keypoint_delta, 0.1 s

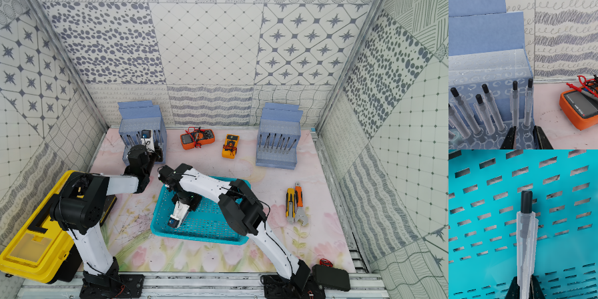R -137 870 392, 2 100 -1, -91 2 42, 9. L -303 745 640, -1 21 98, 100 5 0, 18. Camera 888, 0 78 63, 100 -1 0

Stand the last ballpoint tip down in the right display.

R499502498490500504506499497 L500500500496500500505501500
